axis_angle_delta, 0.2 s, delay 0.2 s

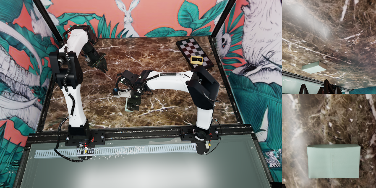R 183 58 69, 4 28 -96, 99 -12 1, 95. L 356 202 127, -28 -40 -87, 80 -60 3, 16. Camera -182 27 844, 47 -3 -88, -5 -100 1

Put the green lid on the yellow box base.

right position: 0.3 0.5 -1.8; rotation: -0.51 0.14 -0.85 1.8; gripper: 9.6
left gripper: 1.6
